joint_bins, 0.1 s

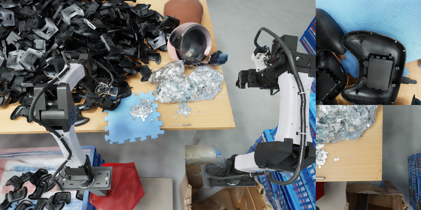R joints -13 78 98 -84 -6 -10, 278 -355 310, 46 1 -89, -1 -100 -2, 92. L joints 1 110 85 -58 16 106, 387 270 93, 12 -27 -96, -95 26 -19, 84. Camera -192 21 886, 55 -2 -84, -2 -100 1

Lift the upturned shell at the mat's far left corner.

128 128 128 128 128 128 255 128 128 128 128 128 128 233
